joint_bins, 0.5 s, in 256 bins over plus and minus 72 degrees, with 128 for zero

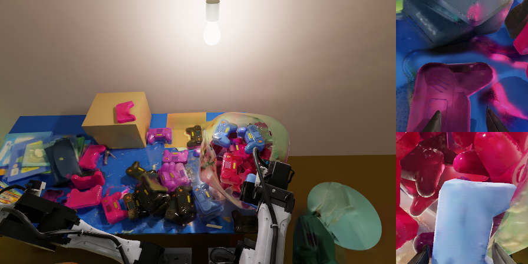R joints -23 50 37 -51 -15 -6, 206 -179 106, 48 7 -87, -18 -97 -18, 63. L joints 79 139 110 -58 41 82, 201 585 23, 65 -8 -76, -9 -100 4, 46. Camera -105 -8 817, 64 2 -77, 0 -100 -3

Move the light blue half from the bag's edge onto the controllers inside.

125 132 143 116 126 126 148 128 128 128 128 128 128 127
